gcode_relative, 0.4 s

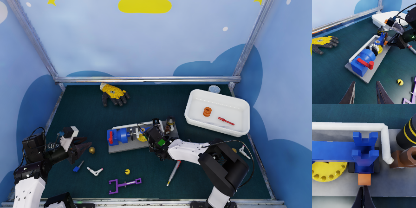R 320 -69 47, 63 10 -77, 17 -99 1, 0. L 233 235 198, 65 -66 -38, -71 -70 -1, 32. Camera -125 -58 883, 64 -1 -77, -1 -100 0

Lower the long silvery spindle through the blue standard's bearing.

T1 G91 G1 X-28.0 Y-6.1 Z31.0 A-2.0 B0.2 C3.0 S0.0
T2 G91 G1 X0.0 Y0.0 Z0.0 A0.0 B0.0 C0.0 S32.9
